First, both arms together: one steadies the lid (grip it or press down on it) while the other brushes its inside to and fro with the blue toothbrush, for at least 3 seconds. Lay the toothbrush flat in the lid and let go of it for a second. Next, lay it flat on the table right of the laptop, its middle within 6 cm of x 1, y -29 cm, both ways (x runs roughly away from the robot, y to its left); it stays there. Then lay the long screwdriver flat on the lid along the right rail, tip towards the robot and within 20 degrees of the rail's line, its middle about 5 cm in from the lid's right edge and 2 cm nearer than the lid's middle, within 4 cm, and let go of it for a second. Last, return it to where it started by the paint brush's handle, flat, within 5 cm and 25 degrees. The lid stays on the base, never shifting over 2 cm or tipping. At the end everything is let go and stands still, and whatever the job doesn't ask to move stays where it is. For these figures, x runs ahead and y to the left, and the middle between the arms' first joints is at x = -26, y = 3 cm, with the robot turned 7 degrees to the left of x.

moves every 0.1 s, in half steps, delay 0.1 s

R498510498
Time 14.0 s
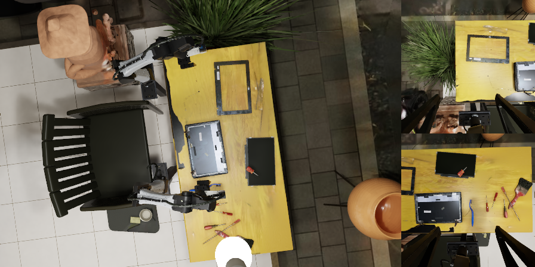C588 R500923183542590508513503401093 L480919345549587503513497401093

R494520496
R486544491500500498492
R478558489500498494492
R473584485500496490485
R473600485501494486490
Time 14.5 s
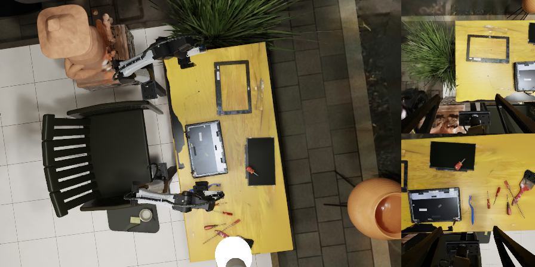C588 R496934181538592507511503401083 L480919345549587503513497401093

R477616483501492484484
R481618481501490482489
R489612481499490478485
R491606484499488478491
R497590486499488478488
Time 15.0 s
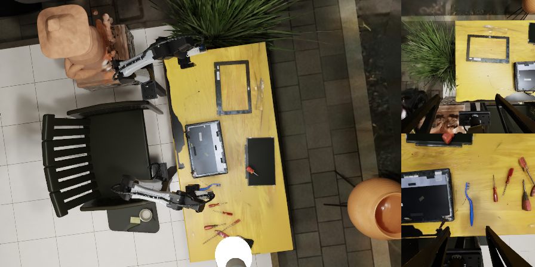C588 R485962177538592508509504401059 L480919345549587503513497401093

R501578486499488480493
R506558490499488480492
R506548494499488482500
R510526496499488484500
R512514499499490486500
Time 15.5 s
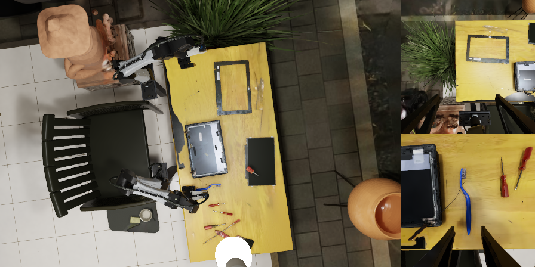C588 R481980174542590508511504401046 L480919345549587503513497401093

R514500503499492488500
R510498504500492490500
R508496506500494492500
R506496506502494494500
R506496508502494496500
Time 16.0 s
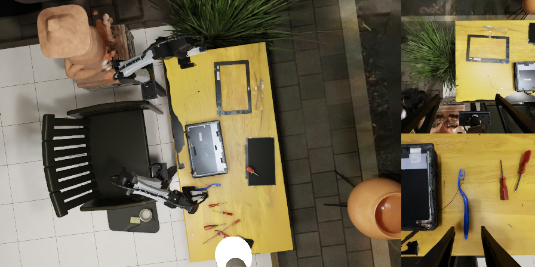C588 R482981173546589508513502401046 L480919345549587503513497401093

R504496508502494496500
R504496508502496496500
R504496506502496496500
R504496508502496496500
R504496506502496496500
R504496506502496496500
R504496506502496496500
R504496508502496496500
R504496508502496496500
R502496508502496496500
R502496506
R502498506
R502498508504496498500
R502498508504496498500
R502498508504496498500
R502498508504496498500
R502498508504496498500
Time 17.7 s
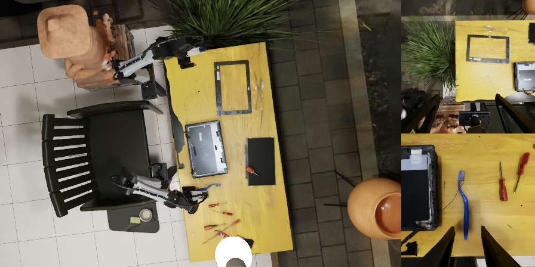C588 R482981173546588508514502401046 L480919345549587503513497401093

R502498506
R502500504
hold
hold
hold
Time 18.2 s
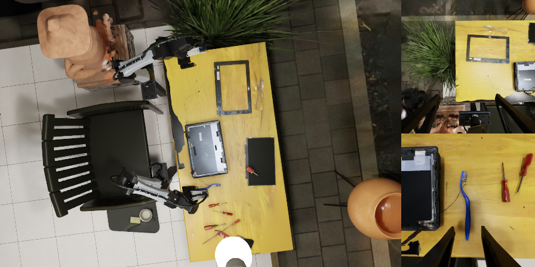C588 R483981174547588510515503401046 L480919345549587503513497401093

hold
R506506500
R512514503
R528534505498498498490
R540550508498498498490
R540556504498500498493
R538548494496504496500
R533532489494506492500
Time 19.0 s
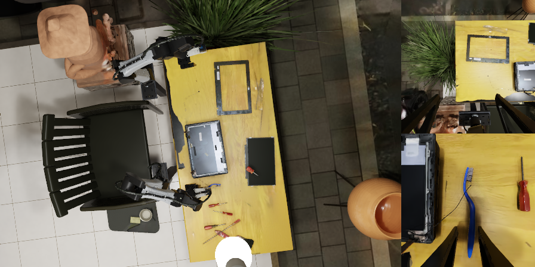C588 R486990176543589514519506402035 L480919345549587503513497401093

R531518489492506490500
R522514491494504492500
R516516493494504496500
R512516495496504498500
R508518494496506498500
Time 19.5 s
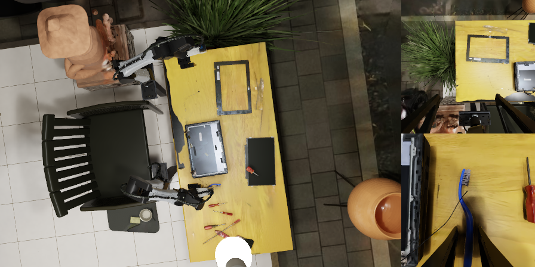C588 R490994175547588513519504402035 L480919345549587503513497401093

R502516496498506502500
R494516498498506504500
R490516500500504506500
R488516501500504508500
R486516501500504508500
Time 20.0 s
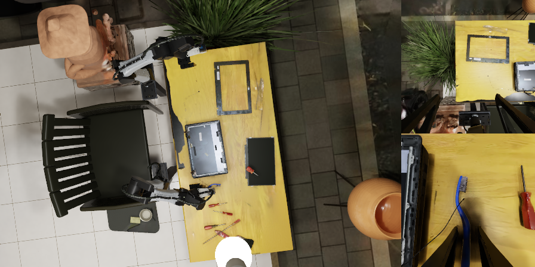C588 R492994175550586512519503402035 L480919345549587503513497401093

R486516501500504508500
R486516501500504508500
R486516501500504508500
R486516501500504508500
R486516501500504508500
R484516501500504508465
R484516499498504508465
R484516499498504510485
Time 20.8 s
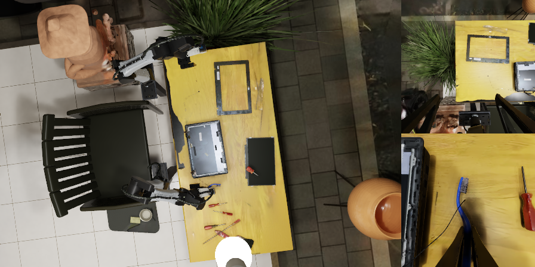C588 R493994175550585512519503402015 L480919345549587503513497401093

R484516499498504510489
R484516499498504510489
R484516499500504510489
R484516499500504510490
R484516499500504510490
R484516499500504510490
R482516499500504510490
R482516499500504510490
R482516499498504510490
R482516497498504510490
R482516499500504510490
R484508489500508510490 L502506490
R487502481500514510490 L505510480498500502500
R489486467500522510490 L510526454496502504490
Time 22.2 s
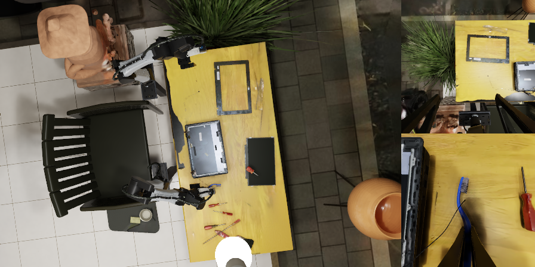C588 R493994175550585512519503402011 L480919344548588503512496401093

R492472456500528510490 L515536435492500506490
R496430462498524508490 L520554407490498508482
R499394474498516504490 L525558389488494507487
R498362510507504512490 L530564377486492505481
R484358539519496527490 L536564378486488505488
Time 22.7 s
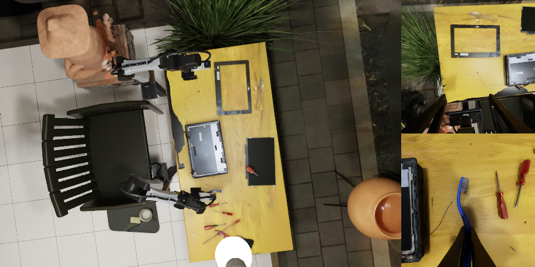C588 R494983170550586506509502400011 L483930325540591494505491400069

R466404583536484550490 L542570378484484507481
R453448616551476566490 L546574376484484509487
R440490635561472577490 L546578372484486509481
R440496639562472579490 L544576370484486507487
R446486638561472573490 L544574368484488507481
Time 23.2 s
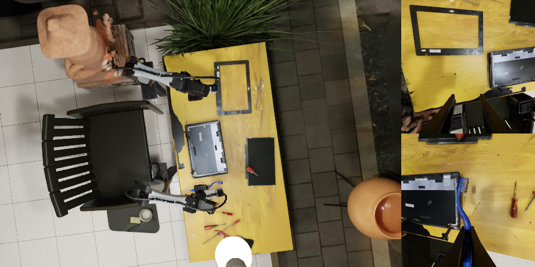C588 R495967182528592526518522404011 L488944300532594486505484401042

R454476636561472569490 L544574366482488507487
R458474632559474565490 L542576368482490509482
R458474628557476565490 L542572364480492507488
R463494610548480552490 L542564370478492505488
R470512595540484542490 L542560374478494505494
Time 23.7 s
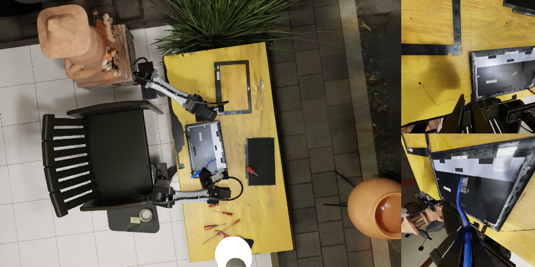C588 R490967206482580557518560422011 L494963275523595481508479403012

R477526565527492525490 L534566403480494503491
R482536543517498515490 L527576429484494501500
R487536523512500507490 L514572461490496500500
R495532514508502504490 L507572478494496500500
R498526510506502504490 L503556486
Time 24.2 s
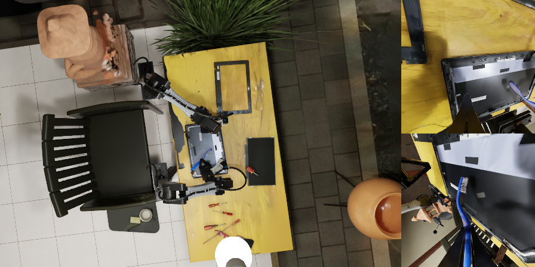C588 R486975218465566566512573433011 L500979259521594473511470405000

R498520508504502504490 L503544488
R494516508504500504490 L500534490
R492516506 L498530490
R490516504502500506490 L494532494
R490514502498498508490 L494534494
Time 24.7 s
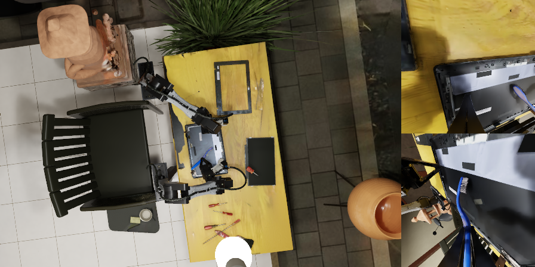C588 R487978219467565569513575436011 L501986258523593472511469406000

R488512497496498508490 L492532496
R488512497496498508490 L490534498
R488512495494498508490 L488534499
R488512495494498508490 L484534501502500506500
R488512495494498508490 L484534503504500508500
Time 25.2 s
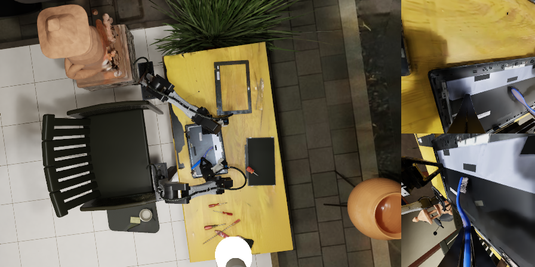C588 R487978220468564570513576437011 L502986256525592470511466406000

R488512495494498508490 L482536505504500508500
R488512495494498508490 L480534505506500510500
R488510495494498508490 L480536505506500510500
R488510495496498508490 L480536507506500510500
R488510495494498506490 L480536507506500510500
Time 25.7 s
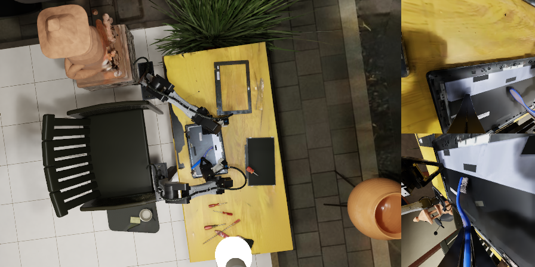C588 R487978220468563571512577437011 L502986256525592469510466407000

R488508495494498506490 L480536505506500510500
R488510495494496506490 L480536507506500510500
R488508495494496506490 L480536507506500510500
R475502515494486506490 L480536507506500510500
R460494534494476506490 L480536507506500510500
R463494530494478506490 L480534507506500510500
R475494515494488506490 L480534507506500510500
R501494478496508506490 L480536507506500510500
R518494453496520506490 L480536507506500510500
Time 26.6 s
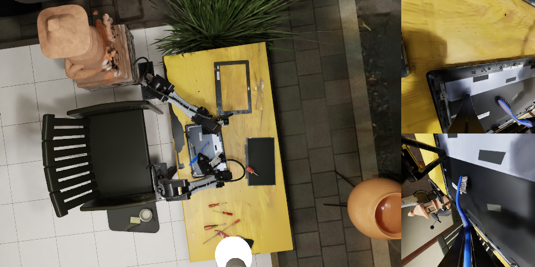C588 R483979225461564566519576438011 L502986256525592469510466407000

R529494435496530506490 L480536507506500510500
R531494427496534506490 L480536507506500510500
R518496451496522506490 L480534507506500510500
R505496474496510506490 L480536507506500510500
R483496511496492506490 L480536507506500510500
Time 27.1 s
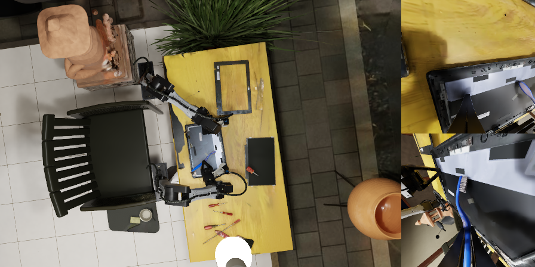C588 R489979215472563572508576436011 L502986256525592469510466407000

R470498537496480506490 L480536507506500510500
R457498554496470506490 L480536507506500510500
R453498560496468506490 L480536507506500510500
R466498536496480506490 L480536507506500510500
R481498515498490506490 L480536507506500510500
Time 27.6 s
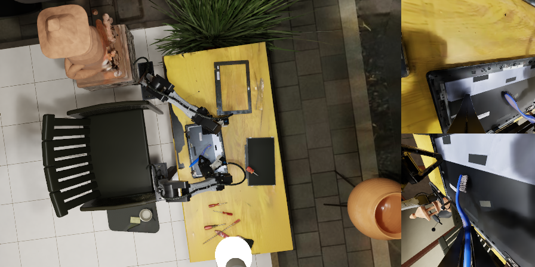C588 R484979222463564567516576437011 L502986256525592469510466407000

R507496480498510504490 L480534507506500510500
R522496455498522504490 L480536507506500510500
R533496437498530506490 L480536507506500510500
R533496431498534506490 L480536507506500510500
R520498455498522506490 L480536507506500510500
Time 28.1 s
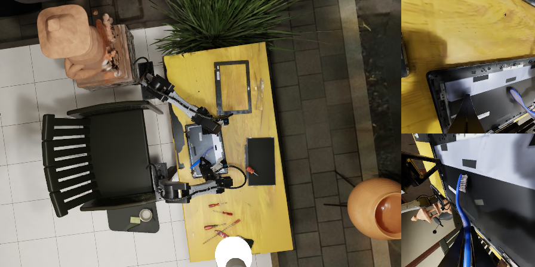C588 R487979218467564569512576436011 L502986256525592469510466407000

R507498476498512506490 L480536507506500510500
R485500513498494506490 L480534507506500510500
R472500537496480504490 L480534507506500510500
R459500554496470504490 L480536507506500510500
R451500560496468506490 L480536507506500510500
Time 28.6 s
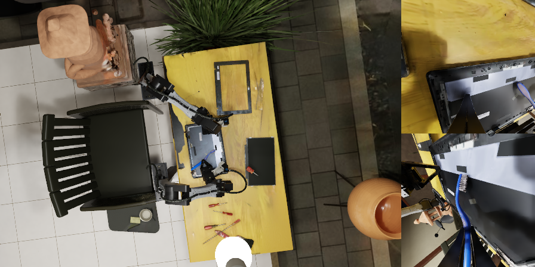C588 R487979218468564570511576436011 L502986256525592469510466407000

R466500536498480506490 L480534507506500510500
R481498515498492506490 L480534507506500510500
R505498480498510506490 L480536507506500510500
R520498457498522506490 L480536507506500510500
R531498437498530506490 L480536507506500510500
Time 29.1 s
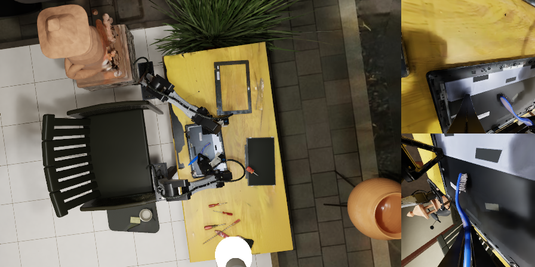C588 R483979223461565566518575437011 L502986256525592469510466407000

R533498431498534506490 L480536507506500510500
R518500453498522506490 L480534507506500510500
R505500476498512506490 L480536507506500510500
R483500513498494506490 L480536507506500510500
R470502539498480506490 L480536507506500510500
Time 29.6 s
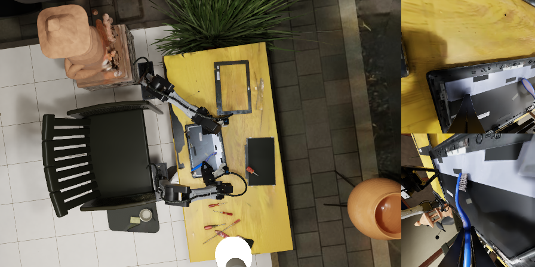C588 R489979214472564571508576435011 L502986256525592469510466407000

R457502556498472506490 L480534507506500510500
R449502560498468506490 L480536507506500510500
R462500536498480506490 L480536507506500510500
R477500515498490506490 L480536507506500510500
R503498480498508506490 L480536507506500510500
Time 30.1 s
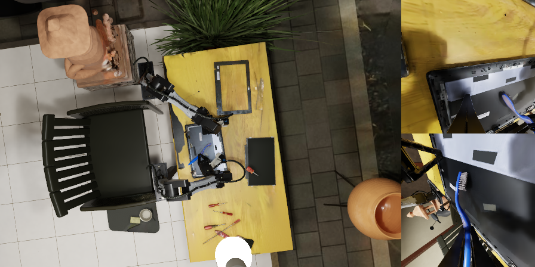C588 R483980224461565565519575437011 L502986256525592469510466407000

R520498457498522506490 L480534507506500510500
R529498437498530506490 L480536507506500510500
R531498429498534506490 L480536507506500510500
R516500453498522508490 L480536507506500510500
R503500476498512508490 L480536507506500510500
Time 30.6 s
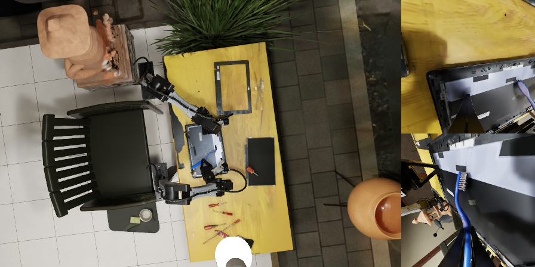C588 R489980216471564571510576435011 L502986256525592469510466407000

R483500513498494508490 L480536507506500510500
R468502539498480508490 L480536507506500510500
R455502556496472506490 L480536507506500510500
R449502562496468506490 L480536507506500510500
R464500536498480506490 L480536507506500510500
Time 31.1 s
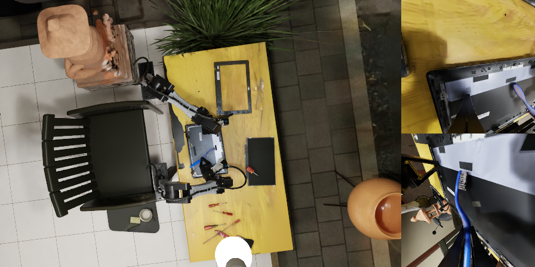C588 R486980221465564568515576436011 L502986256525592469510466407000

R477498513498490506490 L480536507506500510500
R503498478498510508490 L480536507506500510500
R518498457498522508490 L480536507506500510500
R516498459498520508490 L480536507506500510500
R505498474498512506490 L480536507506500510500
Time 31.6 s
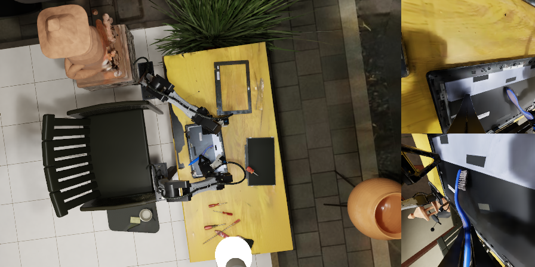C588 R485981221464564568516576436011 L502986256525592469510466407000

R494498492498504506490 L480536507506500510500
R492498496498502506490 L480536507506500510500
R492498496498502508490 L480536507506500510500
R492498496498502508490 L480536507506500510500
R492498496498502506490 L480536507506500510500
R492498496498502506490 L480536507506500510500
R492498496498500508490 L480536507506500510500
R492498496498500508490 L480536507506500510500
R492498496498500506490 L480534507506500510500
R492498496496502508490 L480536507506500510500
R492498496496502508490 L480536507506500510500
R492498496498502506490 L480536507506500510500
R492498496498502506490 L480536507506500510500
R492498496496500506490 L480536507506500510500
R492498496496500506490 L480536507506500510500
R492498496496502506490 L480536507506500510500
R492498496498502506490 L480536507506500510500
R492498496496502506490 L480536507506500510500
R492498496496500506490 L480536507506500510500
R492498494496500506490 L480536507506500510500
R492498494496500506490 L480536507506500510500
R492498494496500506490 L480536507506500510500
R492498496496500506490 L480536507506500510500
R492498496496500506490 L480536507506500510500
R492498496498500506490 L480536507506500510500
R492498496498500506490 L480536507506500510500
R492498496498500506490 L480536507506500510500
R494494496494498502490 L480536507506500510500
R496492498492494496490 L480534507506500510500
R502482502487486481490 L480536507506500510500
R508474506481478467490 L480536507506500510500
R517466513476468447490 L480536507506500510500
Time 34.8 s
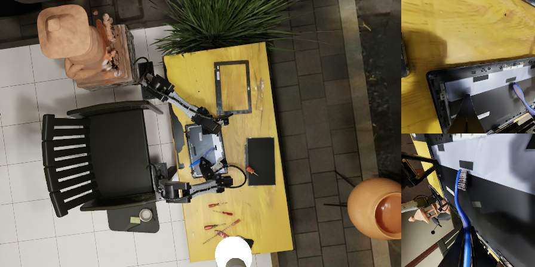C588 R486981220466567566517573434011 L502986256525592469510466407000

R531458515475464433490 L480536507506500510500
R543464518476460423490 L480536507506500510500
R547474516476458419490 L480536507506500510500
R549492516476458419490 L480536507506500510500
R545506514476456419490 L480536507506500510500
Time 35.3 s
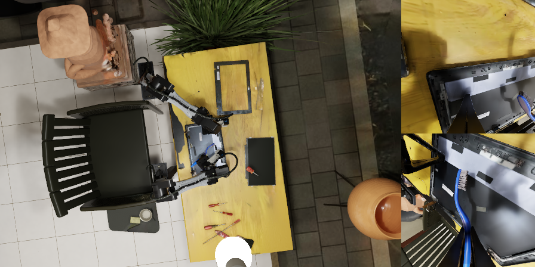C588 R488978223481588544557547432011 L502986256525592469510466407000

R543512512479460425490 L480536507506500510500
R547510512483464429490 L480536507506500510500
R549512512489472441490 L480536507506500510500
R547514514494478452490 L480536507506500510500
R541510514500486464490 L480536507506500510500
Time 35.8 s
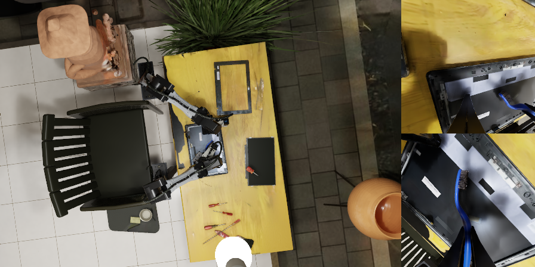C588 R489985223501596528581516443011 L502986256525592469510466407000

R535504514505490472490 L480536507506500510500
R527502513507494480490 L480536507506500510500
R520504511505494486490 L480536507506500510500
R514502509502496490490 L480536507506500510500
R510500506502496492490 L480536507506500510500
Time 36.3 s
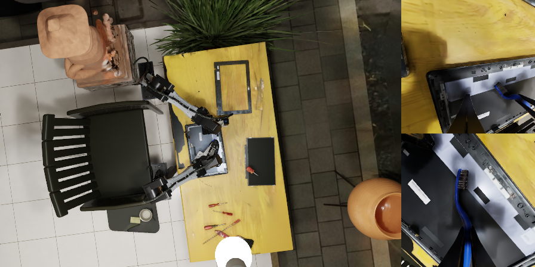C588 R494989224512595528584505447011 L502986256525592469510466407000

R508500506502496494535 L480536507506500510500
R504500504502496494535 L480536507506500510500
R504498506502496496527 L480536507506500510500
R508498502500496494500 L480536507506500510500
R508498502500498494500 L480536507506500510500
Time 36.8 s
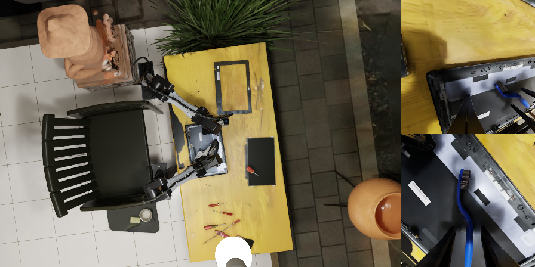C588 R494989224512595529585505447045 L503986256525592469510465407000

R508500502500498494500 L480536507506500510500
R508500502500498494500 L480536507506500510500
R506498502500498494500 L480536507506500510500
R506498502 L480536507506500510500
R506498502 L480536507506500510500
R506498502 L480536507506500510500
R506498502 L480536507506500510500
R506498502 L480536507506500510500
R506498502 L480536507506500510500
R506498502 L480536507506500510500
R504492500496498498500 L478524509506500510500
R504486498492498502500 L477514511506500510500
R502472496484498507500 L473482515506500510500
R500456494477498513500 L471450521506500510500
